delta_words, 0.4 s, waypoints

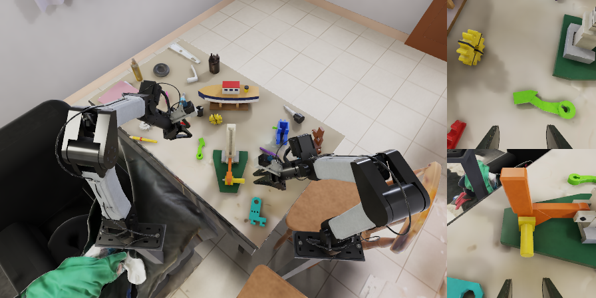R 108 803 382, -84 54 3, 4 0 100, 28. L -134 772 557, 69 72 11, 20 -4 -98, 42. Camera 857, 0 85 53, 100 1 0

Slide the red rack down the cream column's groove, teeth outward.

R right 0 tipaway 0 open 1 L left 22 up 1 away 69 tipaway 2 cw 10 tipleft 27 open 1
